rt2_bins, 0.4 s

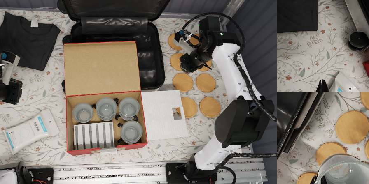R 395 -281 146, 19 16 -97, 55 -83 -3, 7. L 292 306 182, 54 -15 -83, -26 -97 1, 0. Camera 1 7 886, 35 -13 -93, -4 -99 12

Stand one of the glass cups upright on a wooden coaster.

0 152 90 115 128 128 120 255 128 128 128 128 128 128 255
